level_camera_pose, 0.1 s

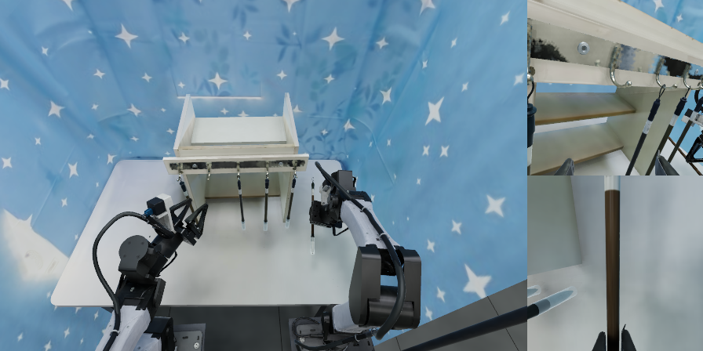R 169 745 451, -26 89 36, 95 31 -7, 9. L -174 574 388, 48 -10 87, 83 -25 -49, 54. Camera 849, 0 76 65, 100 -1 0
R542686363474589536595531493009 L457643347548490587583475451054

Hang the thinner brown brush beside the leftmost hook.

R546670353460571558585552495000 L465636343572485568558459430064
